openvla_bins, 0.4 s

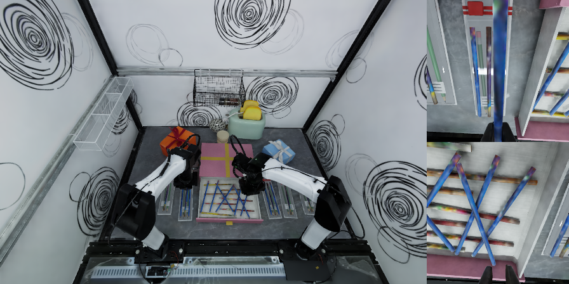R 165 241 811, 0 66 75, 99 -11 10, 15. L -123 216 815, -4 67 74, 100 -1 6, 6. Camera 884, 2 -64 -77

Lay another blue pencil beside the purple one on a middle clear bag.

120 151 148 128 115 111 42 67 154 149 129 126 125 0
